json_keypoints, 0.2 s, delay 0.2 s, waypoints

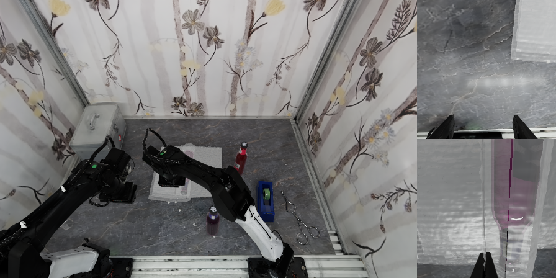R 302 72 65, 18 -4 -98, -5 -100 3, 3. L 211 248 125, 13 0 -99, -4 -100 0, 66. Camera -125 -56 883, 63 -1 -77, 0 -100 1
{"right": {"points": [281.0, 75.9, 182.9, 302.6, 82.8, 64.5, 301.5, 60.4, 65.2]}, "left": {"points": [196.2, 248.1, 243.7, 209.6, 204.8, 124.6, 213.3, 290.3, 124.7]}}

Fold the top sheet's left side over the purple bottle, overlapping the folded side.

{"right": {"points": [279.0, 89.1, 233.7, 307.1, 102.5, 116.6, 305.1, 68.6, 117.1]}, "left": {"points": [195.2, 248.8, 242.8, 209.6, 197.4, 124.2, 214.0, 297.8, 123.8]}}
